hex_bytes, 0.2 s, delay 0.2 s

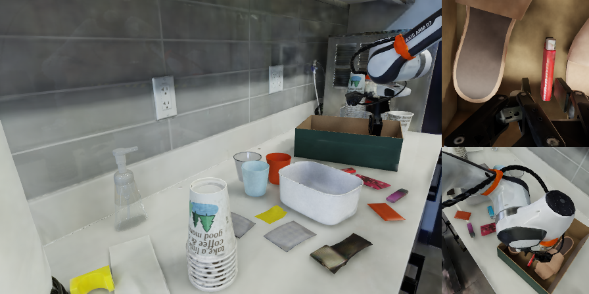R 530 317 920, 1 100 -2, 37 1 93, 30. Camera 373, -1 32 95, 100 4 0

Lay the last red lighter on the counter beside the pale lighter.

7FF8007FC800800800A5E
